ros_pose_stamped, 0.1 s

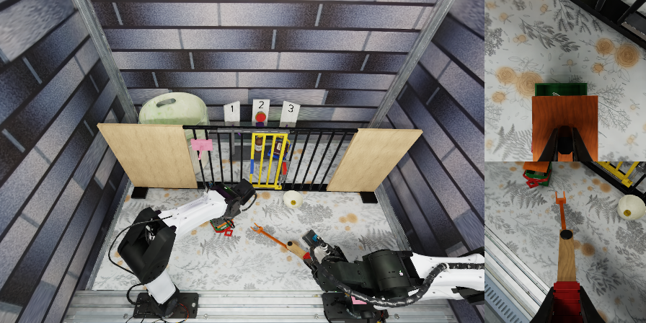R 87 -133 189, 50 39 -77, 66 -75 5, 23. L 283 141 84, 35 22 -91, 53 -85 0, 14. Camera -128 70 886, 64 -1 -77, 0 -100 1
right_pose: {position: {x: 0.0871, y: -0.1328, z: 0.1893}, orientation: {x: -0.877, y: -0.339, z: -0.324, w: 0.099}}
right_gripper: {position: 0.0230}
left_pose: {position: {x: 0.2826, y: 0.1411, z: 0.0838}, orientation: {x: -0.939, y: -0.270, z: -0.204, w: 0.056}}
left_gripper: {position: 0.0142}

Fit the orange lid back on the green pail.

right_pose: {position: {x: 0.0870, y: -0.1328, z: 0.1892}, orientation: {x: -0.877, y: -0.340, z: -0.324, w: 0.100}}
right_gripper: {position: 0.0000}
left_pose: {position: {x: 0.2886, y: 0.1486, z: 0.0692}, orientation: {x: -0.941, y: -0.266, z: -0.202, w: 0.062}}
left_gripper: {position: 0.0000}
